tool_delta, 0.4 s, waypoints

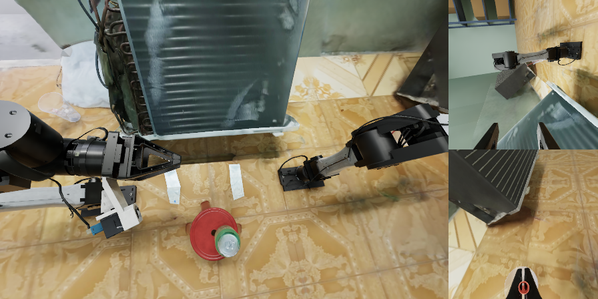R 798 396 250, 79 48 37, 34 15 -93, 5. L -69 292 76, 98 20 2, -20 98 9, 42. Camera 696, 7 94 33, 100 -7 0

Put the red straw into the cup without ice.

R443510529501501500495 L500500500500500500501
